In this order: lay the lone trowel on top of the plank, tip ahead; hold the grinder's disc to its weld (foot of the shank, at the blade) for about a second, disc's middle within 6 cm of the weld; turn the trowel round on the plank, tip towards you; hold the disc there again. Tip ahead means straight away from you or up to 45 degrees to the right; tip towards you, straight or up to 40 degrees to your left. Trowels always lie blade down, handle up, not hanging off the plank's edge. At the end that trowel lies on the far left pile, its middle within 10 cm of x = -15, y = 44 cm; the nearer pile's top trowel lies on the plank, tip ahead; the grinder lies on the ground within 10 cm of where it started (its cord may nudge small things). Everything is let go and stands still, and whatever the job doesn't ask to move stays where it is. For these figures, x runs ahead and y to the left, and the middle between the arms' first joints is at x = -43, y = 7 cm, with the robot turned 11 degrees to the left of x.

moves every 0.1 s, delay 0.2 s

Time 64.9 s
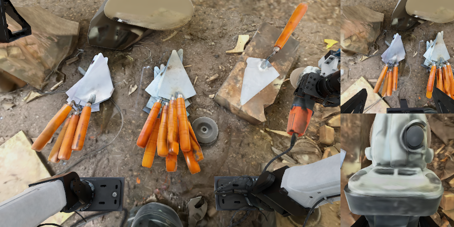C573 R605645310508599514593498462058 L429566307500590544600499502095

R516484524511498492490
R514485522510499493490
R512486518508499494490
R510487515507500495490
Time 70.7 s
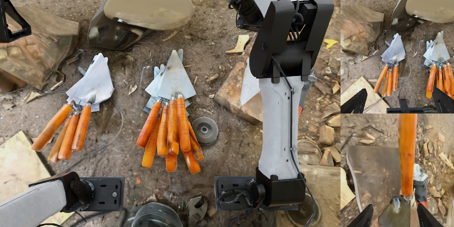C573 R577631361573568496552441438065 L429566307500590544600499502095

R507496487492500493500
R506497488492500493500
R505498490493500495500
R503500492494500497500
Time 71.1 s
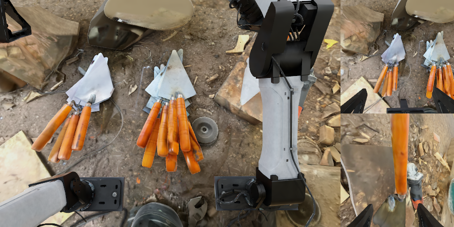C573 R577629360575566494550438440065 L429566307500590544600499502095

R502499495496500498500
R501498498
hold
hold
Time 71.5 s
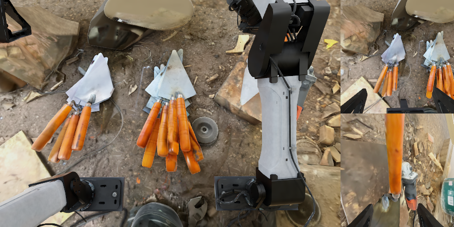C573 R579629358577563490547433443065 L429566307500590544600499502095

hold
R499502501
R499502501
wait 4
R504505500
R510509500
R520517498
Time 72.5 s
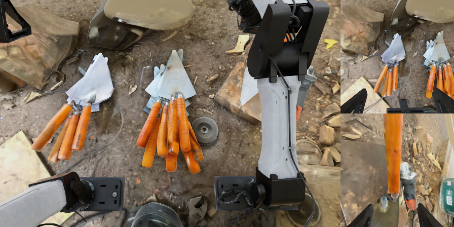C573 R579629357578562490547432443065 L429566307500590544600499502095

R529520497
R534515499503500501500
R533504505507500500500
R524490511509499500500
